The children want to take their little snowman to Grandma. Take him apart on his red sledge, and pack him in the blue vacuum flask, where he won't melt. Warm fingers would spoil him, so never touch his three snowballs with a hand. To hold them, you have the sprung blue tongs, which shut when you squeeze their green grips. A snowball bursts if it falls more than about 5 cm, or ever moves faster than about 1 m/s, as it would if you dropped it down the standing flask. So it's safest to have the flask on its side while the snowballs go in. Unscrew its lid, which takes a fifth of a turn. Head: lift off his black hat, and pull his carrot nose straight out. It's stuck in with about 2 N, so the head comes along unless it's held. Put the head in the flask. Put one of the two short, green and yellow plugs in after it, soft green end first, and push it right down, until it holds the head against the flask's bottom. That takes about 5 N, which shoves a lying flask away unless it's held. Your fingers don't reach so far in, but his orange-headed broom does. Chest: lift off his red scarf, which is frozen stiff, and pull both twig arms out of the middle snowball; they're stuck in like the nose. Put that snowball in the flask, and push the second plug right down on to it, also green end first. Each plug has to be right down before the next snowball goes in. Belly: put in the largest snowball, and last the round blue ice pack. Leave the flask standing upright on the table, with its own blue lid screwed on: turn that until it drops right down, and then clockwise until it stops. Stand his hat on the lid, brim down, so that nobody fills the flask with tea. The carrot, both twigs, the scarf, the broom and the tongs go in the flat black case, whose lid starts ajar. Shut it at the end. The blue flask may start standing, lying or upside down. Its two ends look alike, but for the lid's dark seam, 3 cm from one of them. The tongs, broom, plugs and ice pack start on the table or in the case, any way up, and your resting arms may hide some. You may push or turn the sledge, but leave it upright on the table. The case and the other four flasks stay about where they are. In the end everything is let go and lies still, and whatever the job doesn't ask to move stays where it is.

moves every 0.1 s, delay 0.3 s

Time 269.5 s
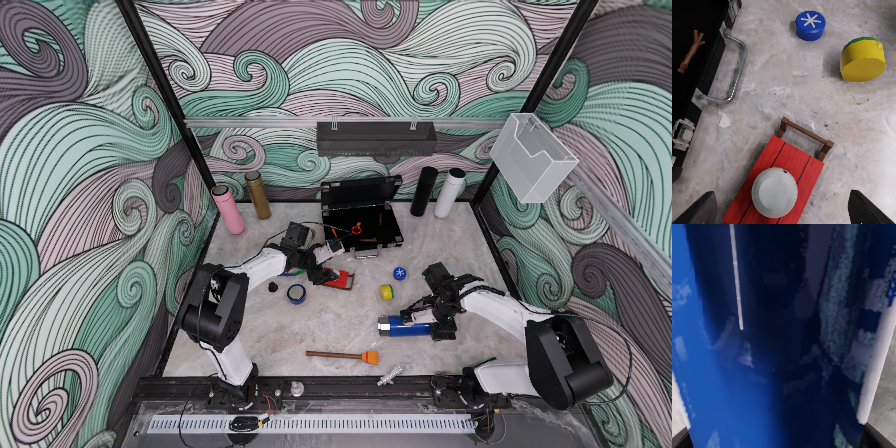C550 R574715327503600504499496600085 L501697365571568519526499404076

L539500490503501494500
L539506491502501494500
L537510492501500494500
L526507496501499495500
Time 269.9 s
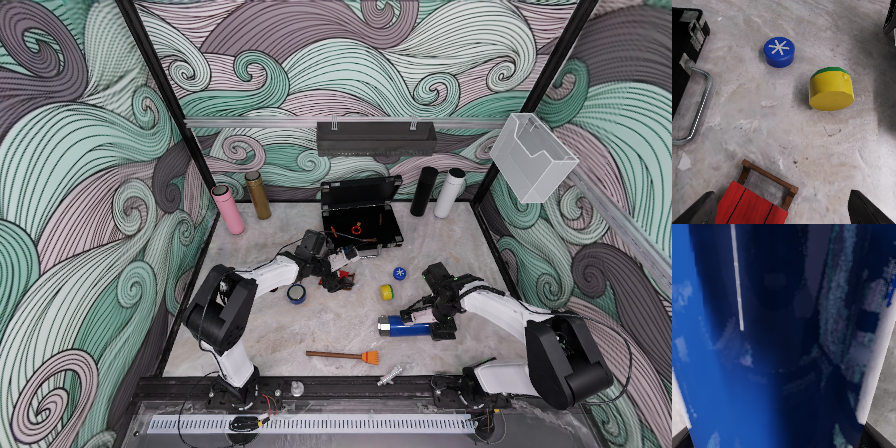C550 R574715327503600504499496600085 L514697360575564516521499402076

L523504499502499495500
L521501501503499495500
L521503499503499496500
L519504497502500497500
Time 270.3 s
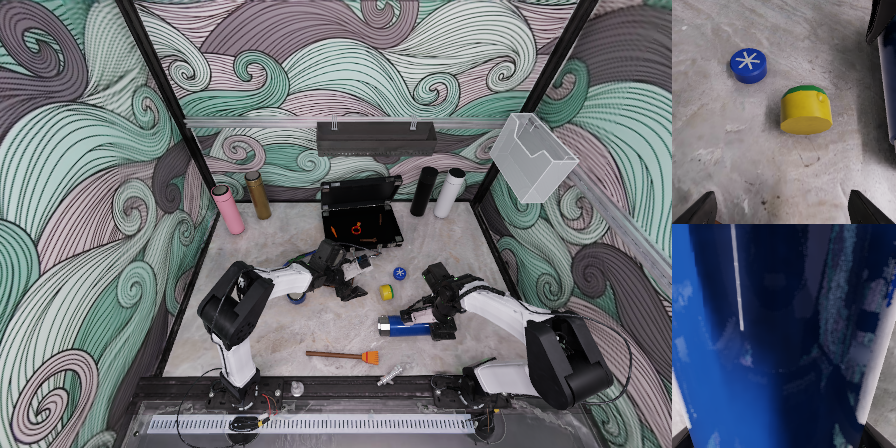C550 R574715327503600504499496600085 L523702356577562513519497402076

L513501499502499497500
L511499502502499497500
L510499502502499497500
L511500500502499497500
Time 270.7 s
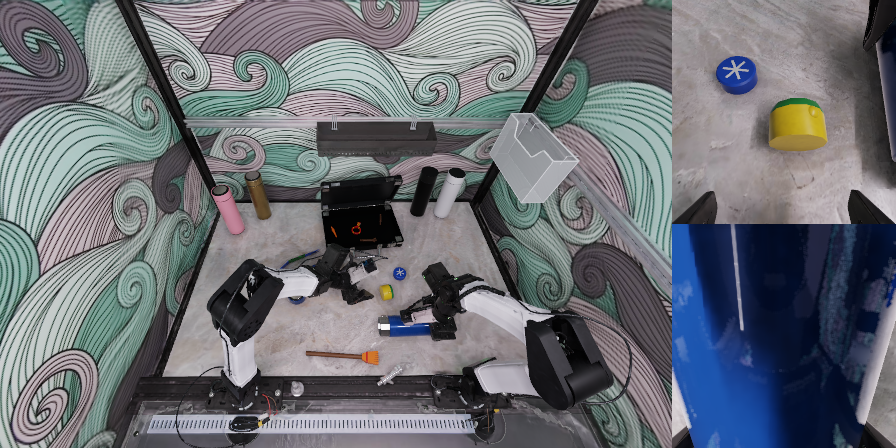C550 R574715327503600504499496600085 L528705354578561512517498402076

L511500499
L511500499
L511500500501500498500
L508499500
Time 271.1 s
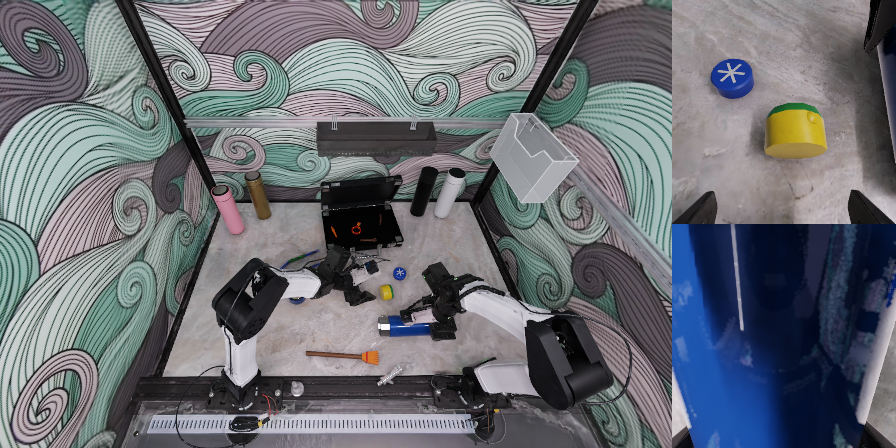C550 R574715327503600504499496600085 L530707354579560513517498402076

L506497501
L506494502502499497500
L506493502502499497500
L506493502502499498500
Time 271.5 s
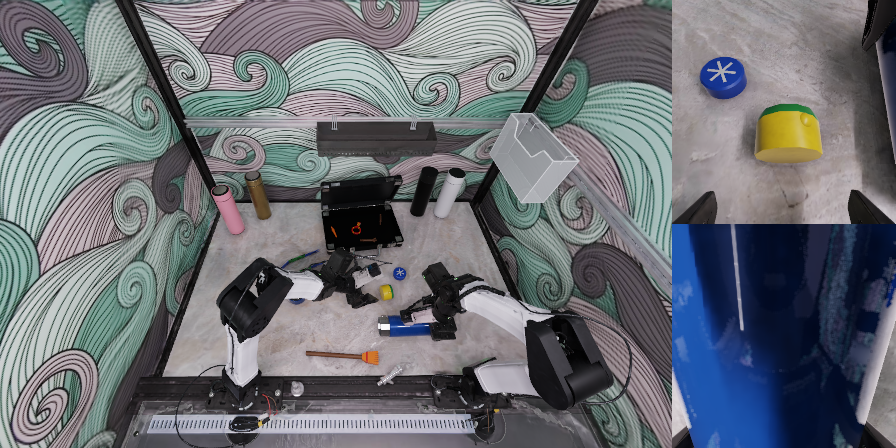C550 R574715327503600504499496600085 L531708353579560512517497401076

L504496501
L502497502
L501497502
L501497502
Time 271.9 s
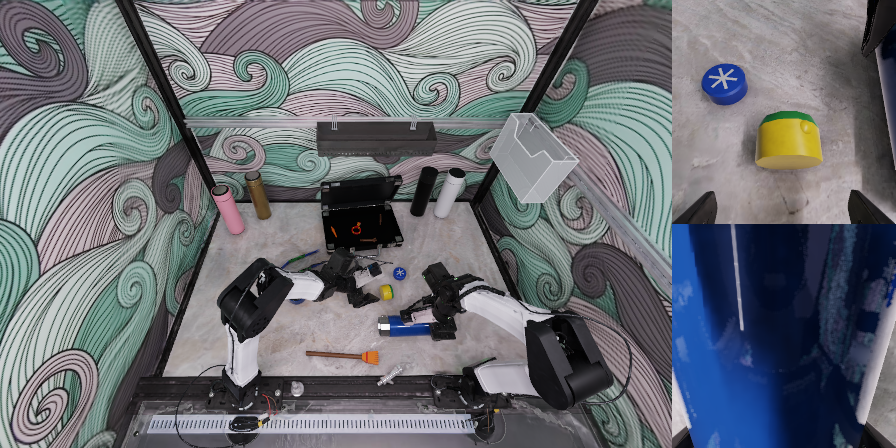C550 R574715327503600504499496600085 L532708353580559513517498401076

L501498501
L501498501
L501498501
L501498501
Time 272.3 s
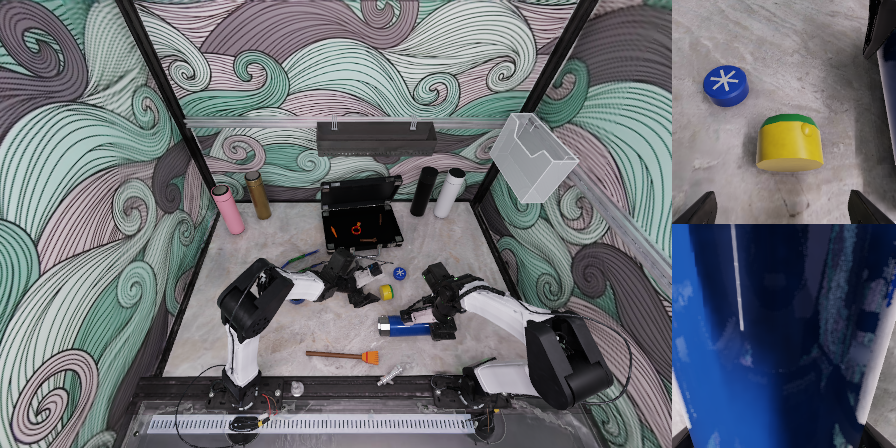C550 R574715327503600504499496600085 L532707354580559514518499402076

L501498501
L501498501
L501498501
L501498501
L501498501
L500498500
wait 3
R500500500500500500465 L507505499500501500496
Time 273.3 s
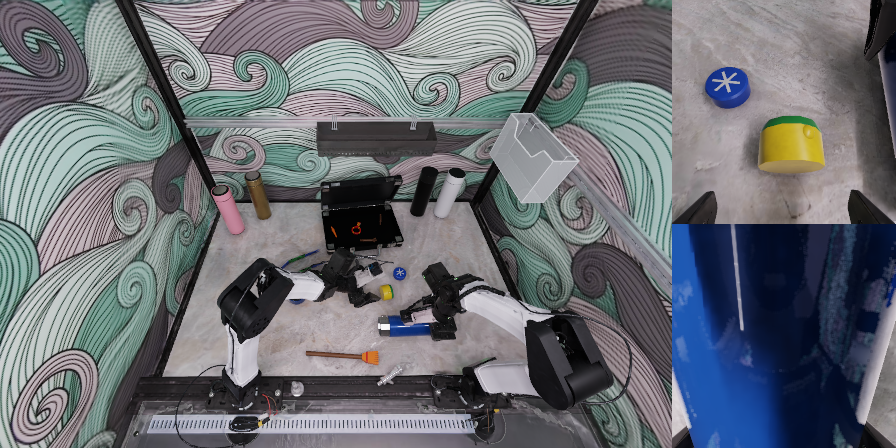C550 R574715327503600504499496600085 L532707354580559514518499402076

R500500500500500500465 L512511498
R500500500500500500481 L513511499
R500500500500500500486 L512516500
R500500500500500500485 L509515502
R500500500500500500485 L510513504
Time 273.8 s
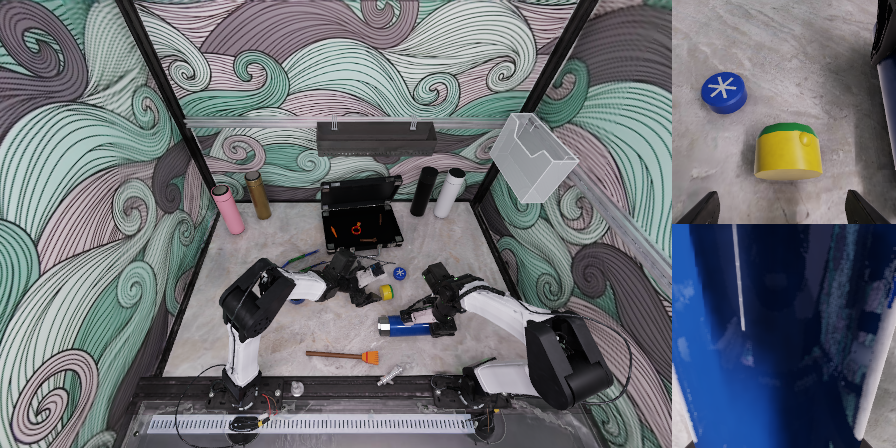C550 R574715327503600504499496600065 L535708353580558513516499401072

L509512503
L507509503
L505509503
L505509503
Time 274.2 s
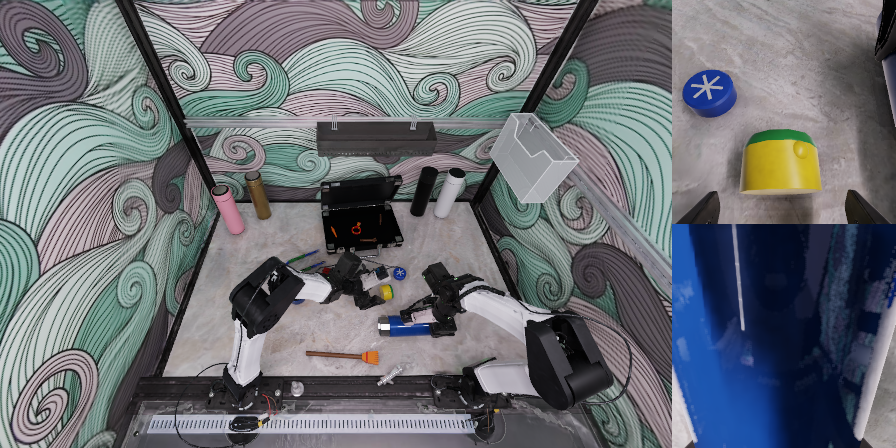C550 R574715327503600504499496600065 L538712353580559512516499401072

L506511503
L506512502
L504509502
L502507502
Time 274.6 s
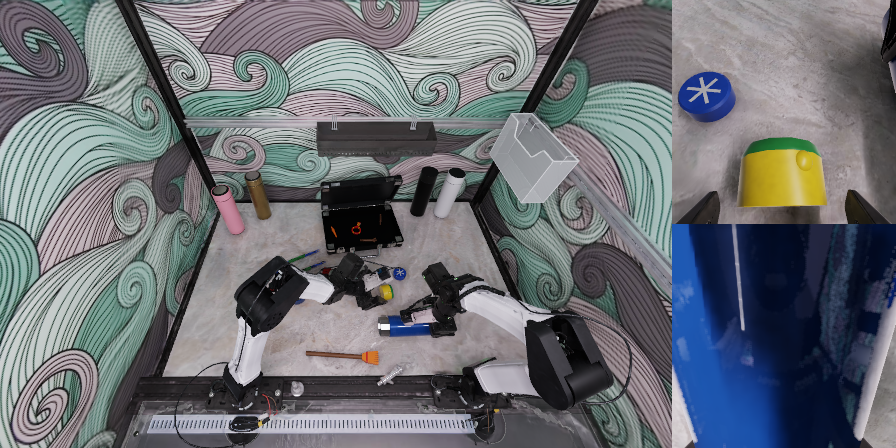C550 R574715327503600504499496600065 L539713354580558513516499401072

L501505502
L501505502
L500506501
L500506501
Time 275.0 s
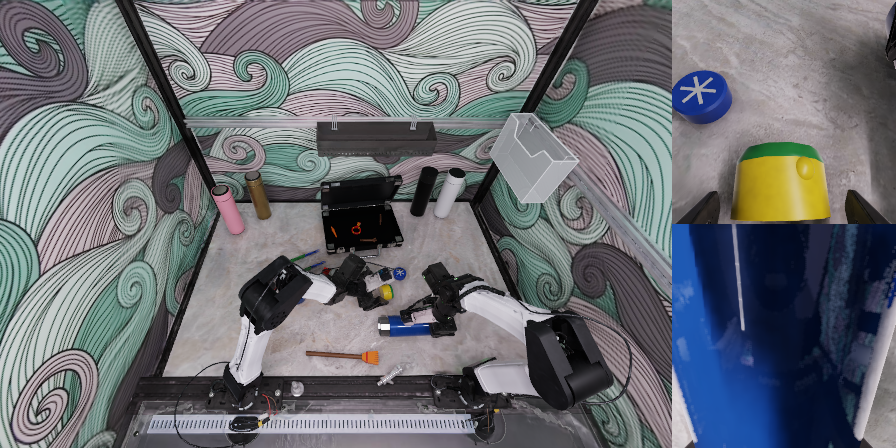C550 R574715327503600504499496600065 L540714354580558513516499401072

L500505500
L500503500
hold
hold
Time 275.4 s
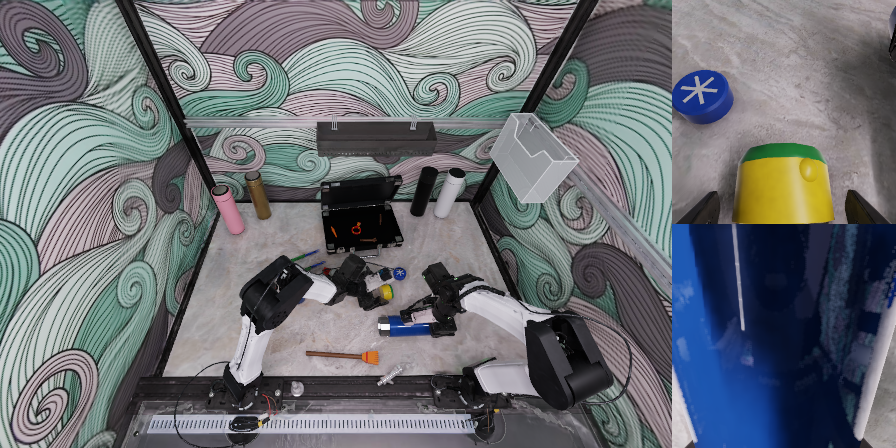C550 R574715327503600504499496600065 L540715354580559513517499401072

hold
L500501500500501500470
L500501500500501500470
L500500500500501500484
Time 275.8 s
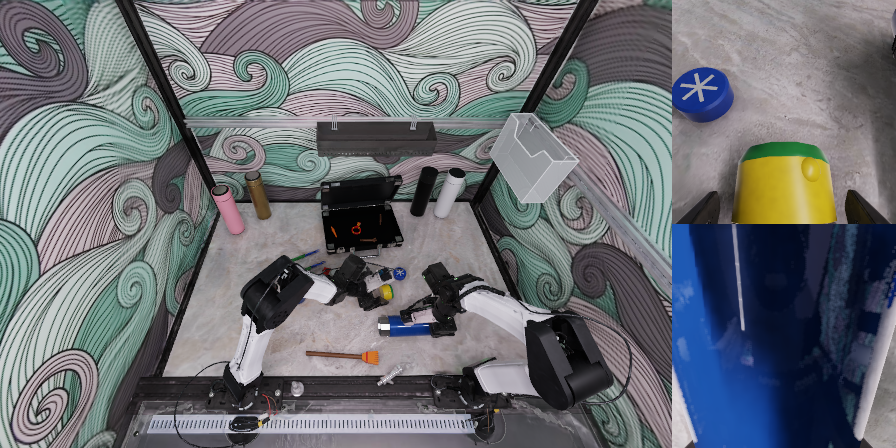C550 R574715327503600504499496600065 L540715354580558513517499401072

L500500499500501500493
L500500499500501500493
L499500499500501500493
L492487502498499501490
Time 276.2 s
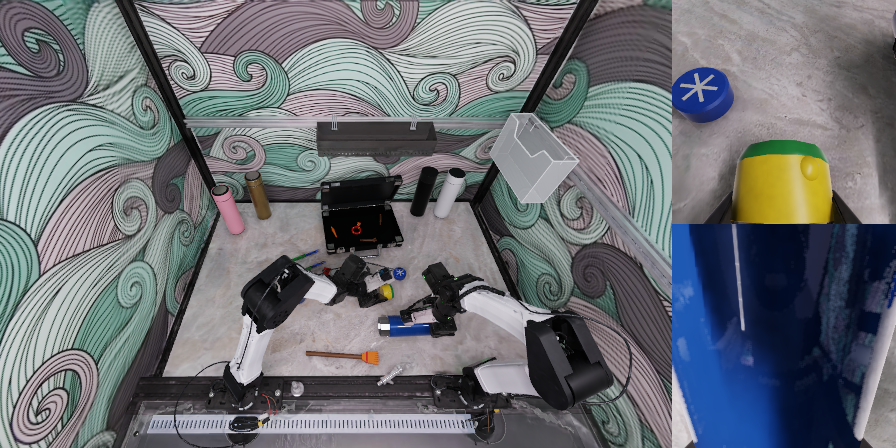C550 R574715327503600504499496600065 L541716354580558513517499401050

L485474505497498502490
L475473493496503502490
L467472484497507500504
L474480481498508499500
L471489479498507500490
L468492482498506501490
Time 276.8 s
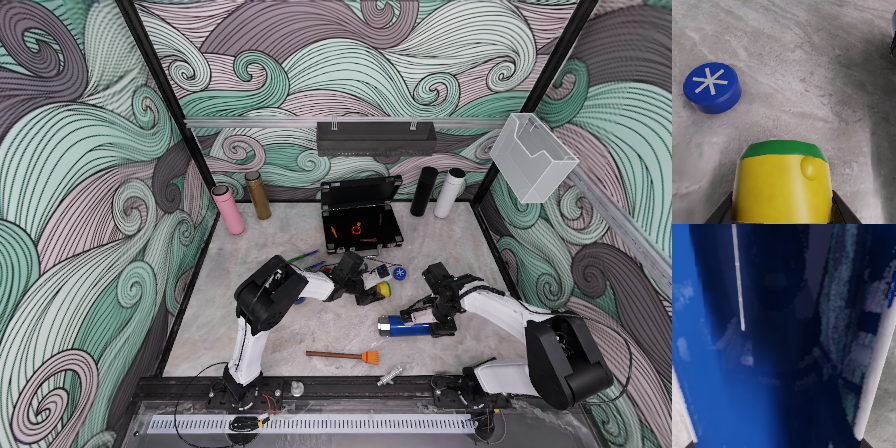C550 R574715327503600504499496600065 L536710355579560512517498402050

L462489484500504500490
L462484486501503499504
L468487479502504498500
L472493472502505498490
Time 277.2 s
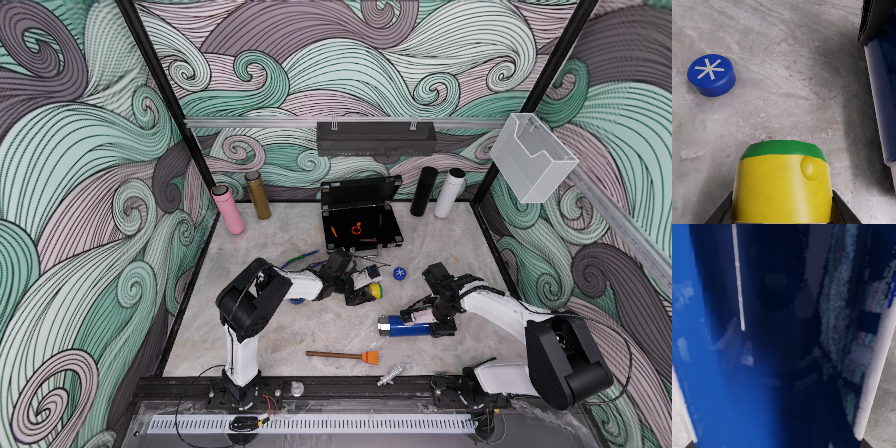C550 R574715327503600504499496600065 L527708351579560508513496401050

L479501461500506499490
L485505456500507499504
L492506456501506498500
L496504458502506497490
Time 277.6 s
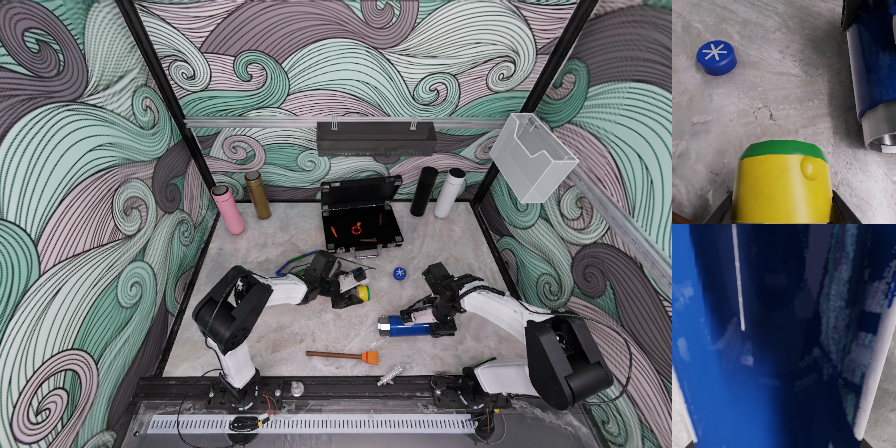C550 R574715327503600504499496600065 L518706345579560507511498401050

L499501470502504497490
L500498478502502497490
L500498483502500497504
L499500482502500497500
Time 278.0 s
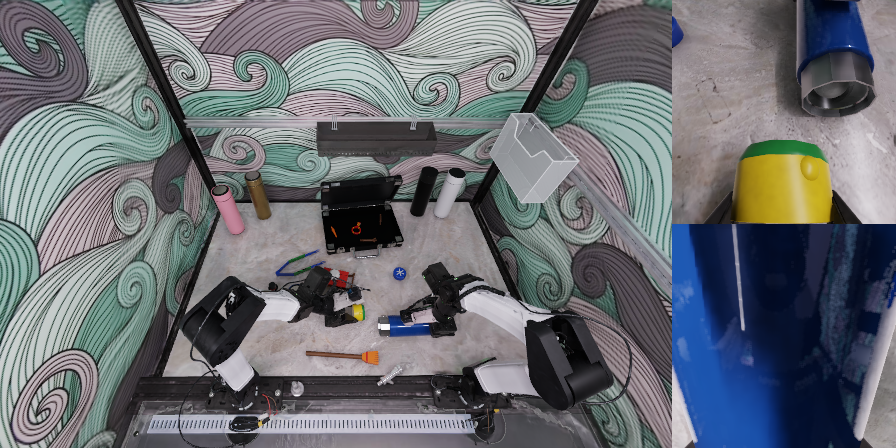C550 R574715327503600504499496600065 L515711332579561501504496400050

L498501485502499498490
L498498491
L501498495502499498504
L503498497
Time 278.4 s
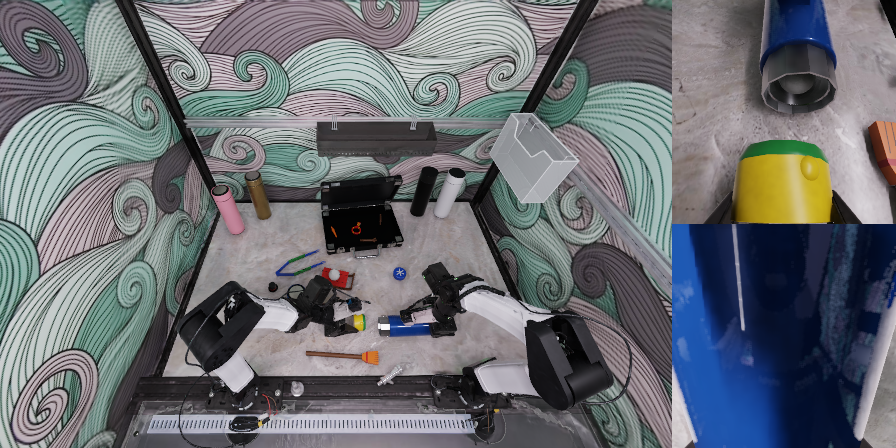C550 R574715327503600504499496600065 L515712326580560500502497400050

L504501497501499499490
L504505496
L503508496
L501506497500498500504
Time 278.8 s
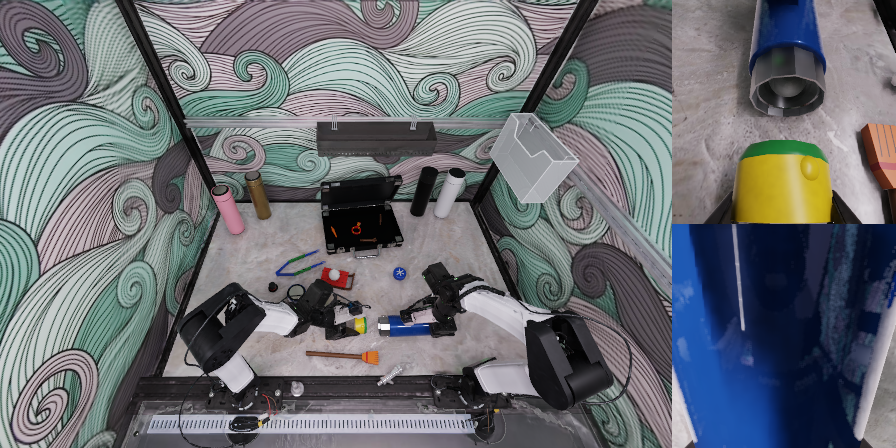C550 R574715327503600504499496600065 L517712325581558501501499400050

L500503499
L498502500500498500490
L497503498
L496503497
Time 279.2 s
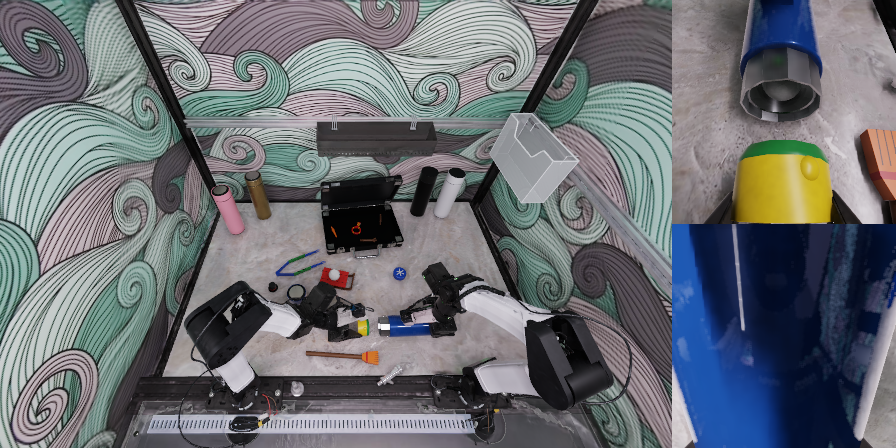C550 R574715327503600504499496600065 L519713325581558501501499400050

L496503498499498501504
L497503497
L498501498500499500490
hold
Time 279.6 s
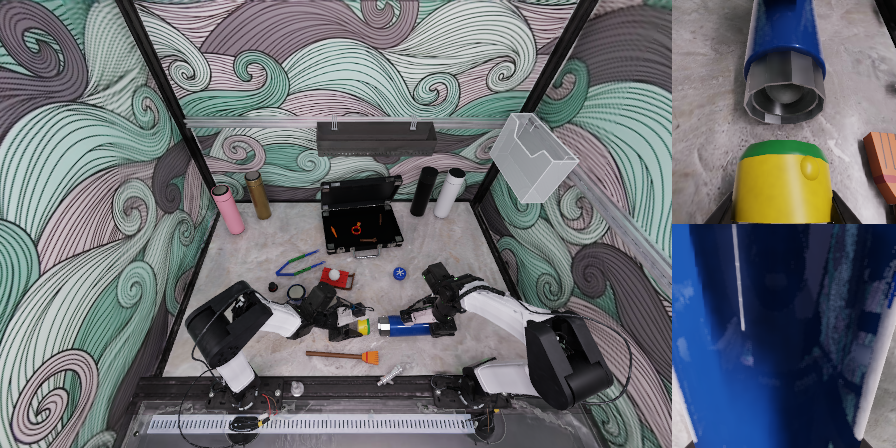C550 R574715327503600504499496600065 L518714325581559501502499400050

L500498501501500500504
L500498501
L500497501500500500490
L500497501
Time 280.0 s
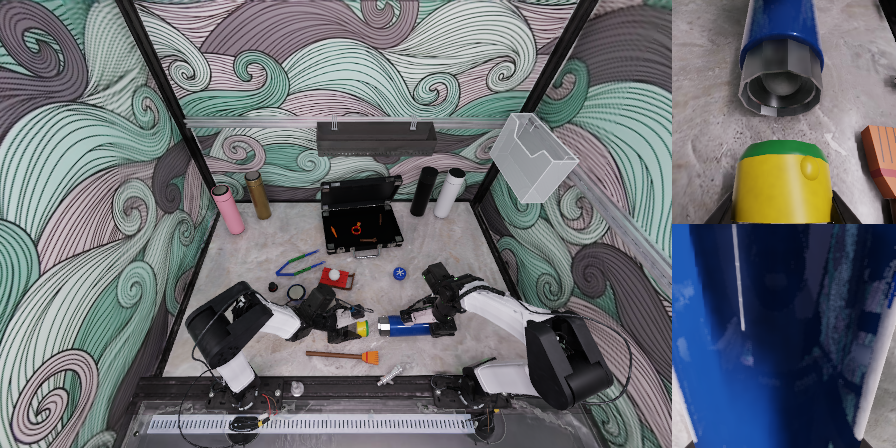C550 R574715327503600504499496600065 L518714324581559502503498400050

L500497501
L500499500500500500504
hold
L500500500500500500490
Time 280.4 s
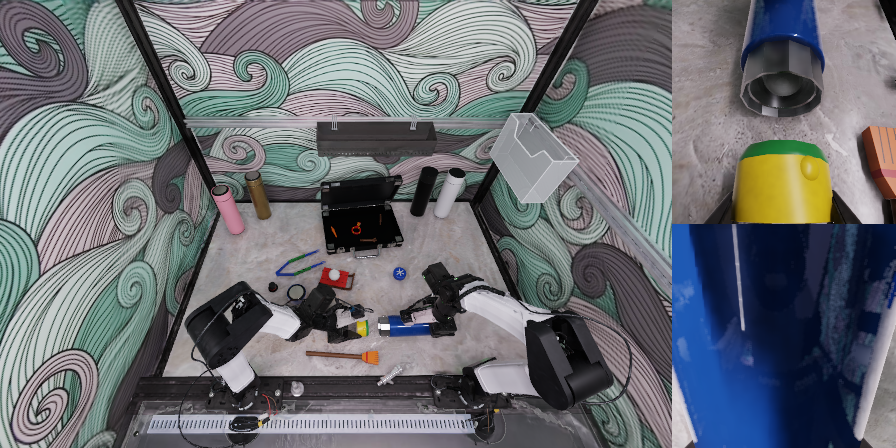C550 R574715327503600504499496600065 L518714324581559502503499400050

L506500501
L511500501
L514499502500500499504
L513501502
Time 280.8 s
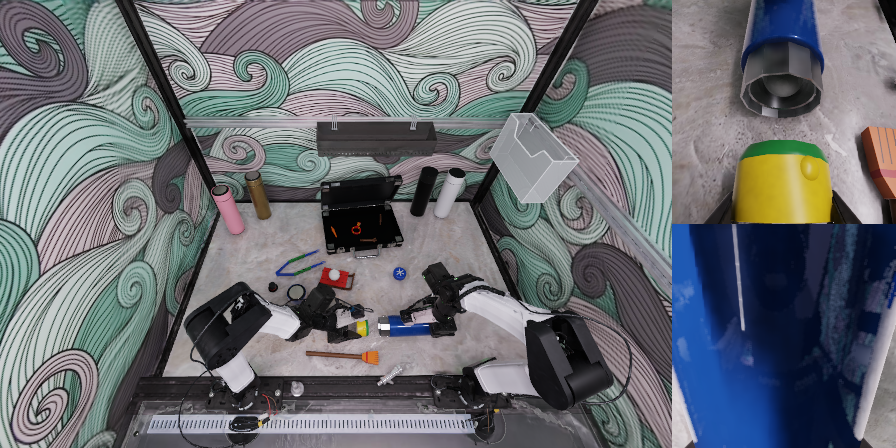C550 R574715327503600504499496600065 L518714324581559502503498400050

L511503503499499499490
L511503503
L513501504501499498504
L514500505
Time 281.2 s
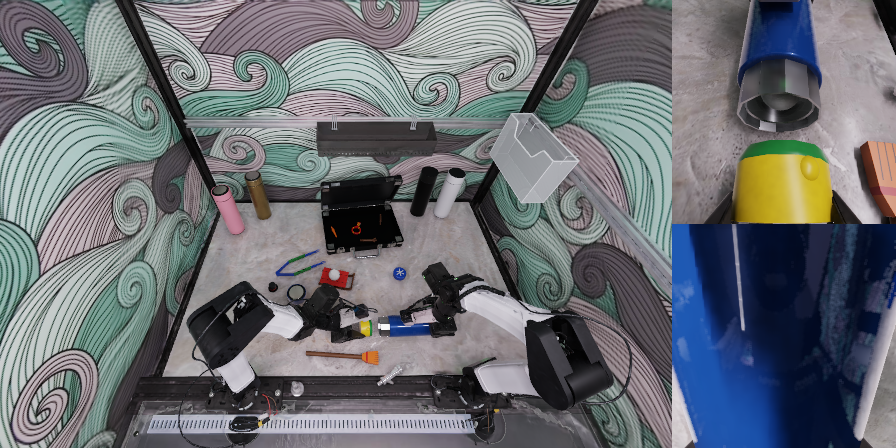C550 R574715327503600504499496600065 L521713324581559501503498400050

L513500505501499498490
L510500505
L507500504
L505501503501499499504
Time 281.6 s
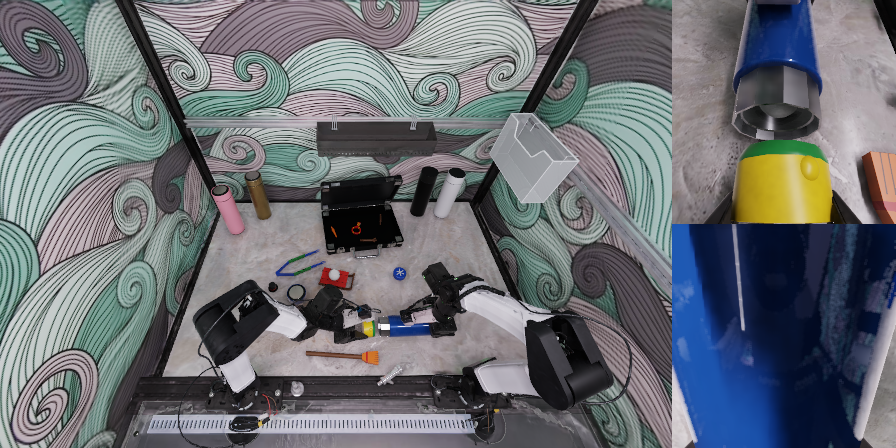C550 R574715327503600504499496600065 L523714324581558501503498400050

L504501503
L504501503501499499490
L504501503
L504501502
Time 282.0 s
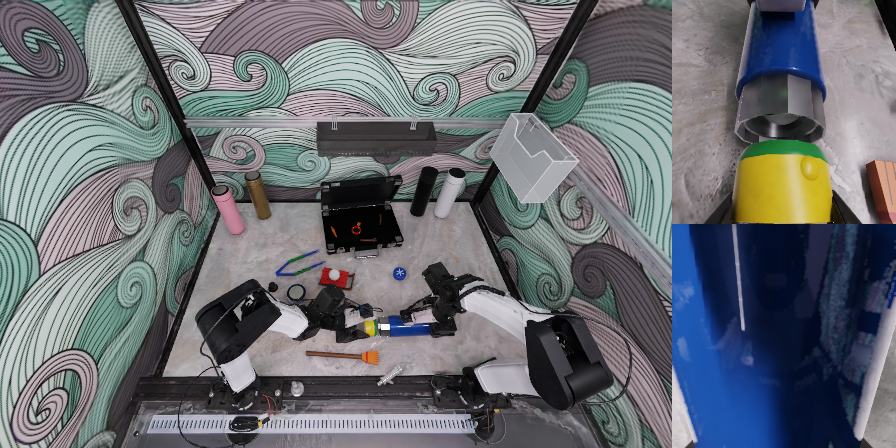C550 R574715327503600504499496600065 L524714324581558502503498400050

L503500501500500499504
L502499501
L501499501500500500490
hold
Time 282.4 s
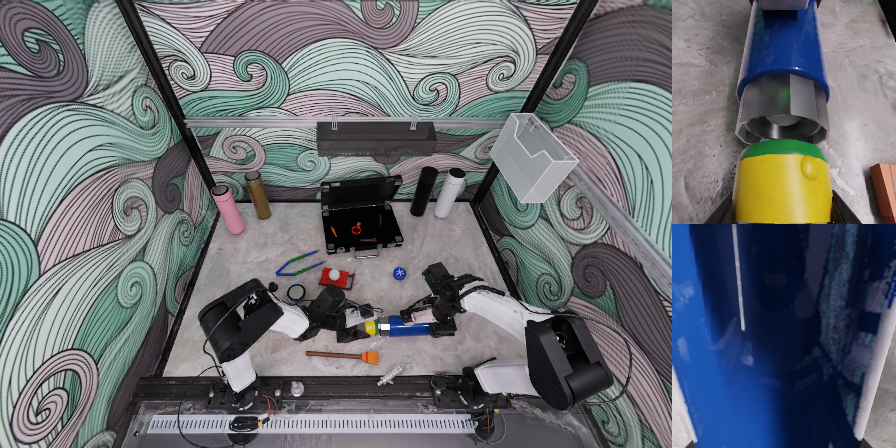C550 R574715327503600504499496600065 L525714324582558502504499400050

L500501500500500500504
L499502499
L499502499499500501490
L499501499
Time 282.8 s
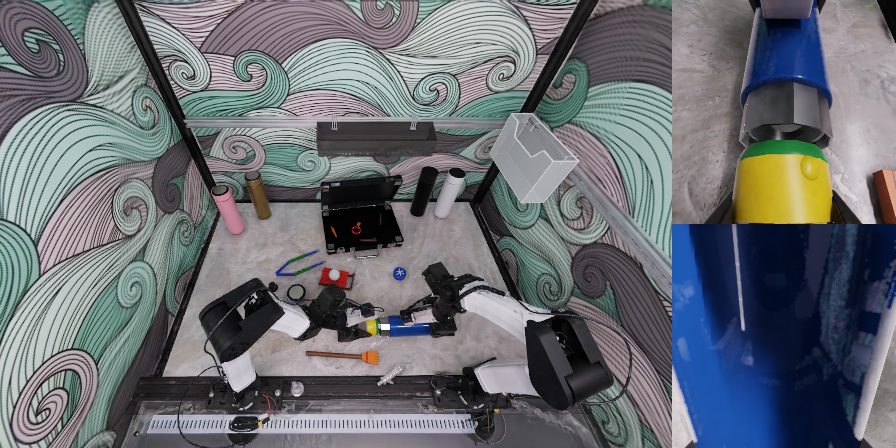C550 R574715327503600504499496600065 L525713325582557503504499400050

L499501499499500501504
hold
L499501499500500501490
hold
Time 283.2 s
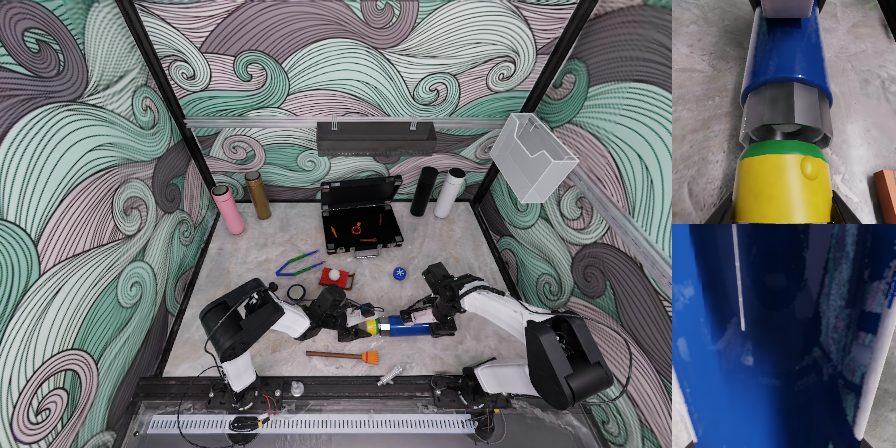C550 R574715327503600504499496600065 L525714325582557503504499400050

L499501499500500500504
hold
L500500500500500500490
L502499500
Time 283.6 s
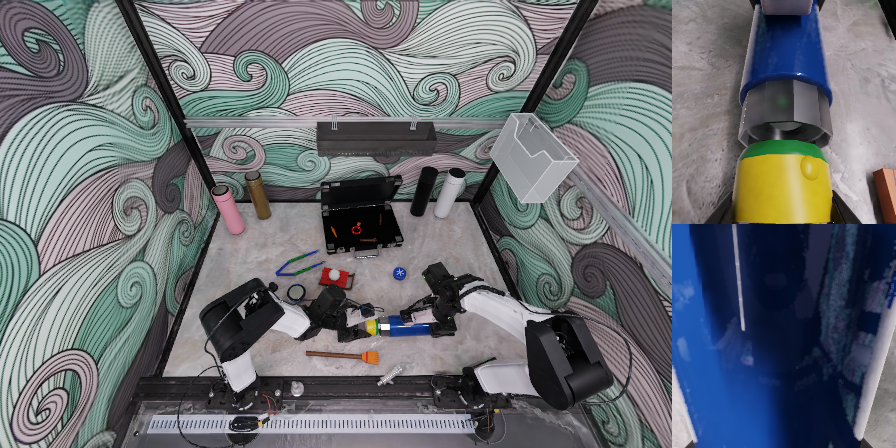C550 R574715327503600504499496600065 L525714325582558502504499400050

L503499499
L506499500500500500504
L508498501
L509499502500499500490
